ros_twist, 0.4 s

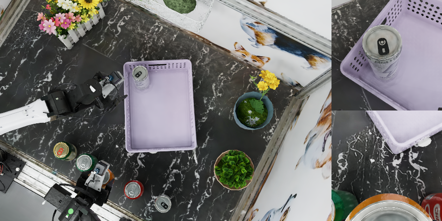R 134 -98 165, 65 2 -76, 3 -100 0, 66. L 420 5 185, 67 -35 -65, -46 -89 0, 78. Camera 216 -291 1483, 16 9 -98, 47 -88 0

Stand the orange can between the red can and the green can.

right_twist: {linear: {x: 0.000, y: 0.000, z: 0.002}, angular: {x: 0.01, y: -0.01, z: 0.00}}
right_gripper: {position: 0.025}
left_twist: {linear: {x: 0.000, y: 0.000, z: 0.000}, angular: {x: 0.00, y: 0.00, z: 0.00}}
left_gripper: {position: 0.078}
